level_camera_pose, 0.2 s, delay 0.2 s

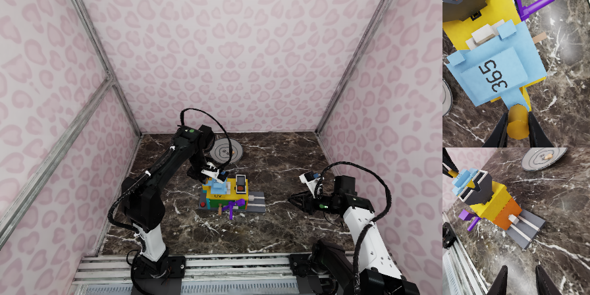R 283 712 348, -73 54 43, 68 45 58, 27. L -71 680 418, 15 99 -7, -45 1 -89, 23. Camera 874, 0 75 66, 100 0 0
R571678337427554543568545558027 L482670354515599493455501411023

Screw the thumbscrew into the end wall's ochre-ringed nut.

R571678337427554543568545559028 L483671354515599492455499411034
